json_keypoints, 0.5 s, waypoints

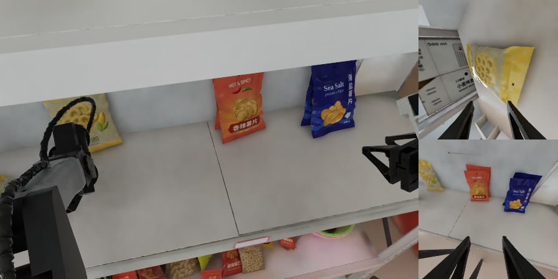R 232 -262 278, 80 30 -52, 35 -94 0, 53. L 290 417 94, 16 72 -67, -17 -65 -74, 54. Camera -63 69 682, 64 -5 -76, -8 -100 0
{"right": {"points": [136.2, -298.4, 340.3, 219.6, -227.9, 278.5, 245.3, -296.4, 278.3]}, "left": {"points": [270.3, 330.2, 175.4, 283.7, 392.4, 67.2, 296.2, 440.7, 121.7]}}

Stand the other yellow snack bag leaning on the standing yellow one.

{"right": {"points": [136.2, -298.4, 340.4, 219.5, -227.7, 278.6, 245.4, -296.6, 278.5]}, "left": {"points": [257.7, 283.6, 73.3, 278.1, 379.6, -5.0, 284.8, 405.8, 63.8]}}
